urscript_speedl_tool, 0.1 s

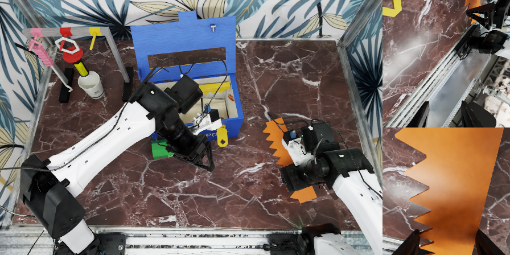R 280 769 182, -2 99 14, 95 -3 32, 71. L 20 661 185, 54 73 -42, 60 -69 -41, 42. Camera 867, -2 92 40, 100 2 0

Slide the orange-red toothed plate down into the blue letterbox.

speedl(in_tool([0.069, -0.058, -0.064, -0.05, 0.41, -1.18]), a=5) # right
rq_move(174) # right
speedl(in_tool([0.000, 0.000, 0.000, 0.00, 0.00, 0.00]), a=5) # left
rq_move(139) # left
